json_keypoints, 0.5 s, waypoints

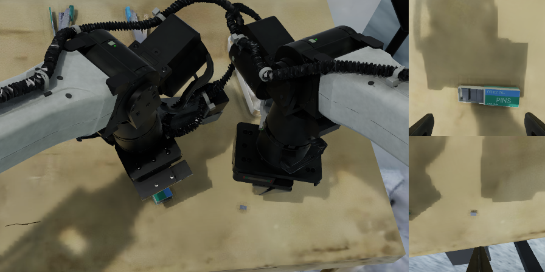R 283 -180 79, -5 1 -100, -18 -98 0, 0. L 343 -38 64, 19 -19 -96, -90 -42 -10, 93. Camera -2 8 703, 49 -16 -85, -8 -99 14
{"right": {"points": [289.6, -182.1, 198.6, 285.1, -170.7, 78.9, 281.5, -190.3, 78.8]}, "left": {"points": [319.7, -15.0, 179.1, 291.5, -61.6, 58.1, 394.0, -14.4, 69.2]}}

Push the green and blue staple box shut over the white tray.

{"right": {"points": [288.8, -183.6, 209.1, 289.4, -173.0, 89.1, 285.9, -192.7, 89.0]}, "left": {"points": [317.5, -21.6, 156.7, 287.2, -66.5, 35.4, 390.7, -19.9, 45.9]}}
